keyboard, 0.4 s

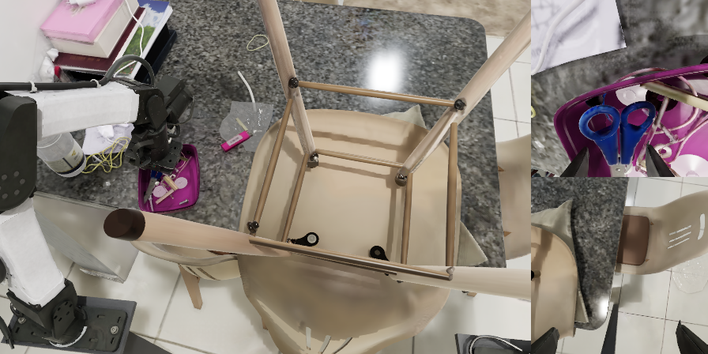R 471 392 320, 3 87 50, 100 1 -9, 92. L -278 678 462, -24 96 14, 95 27 -18, 43. Camera 707, -4 84 54, 100 5 0

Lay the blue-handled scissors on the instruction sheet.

L> r2 w1 i1
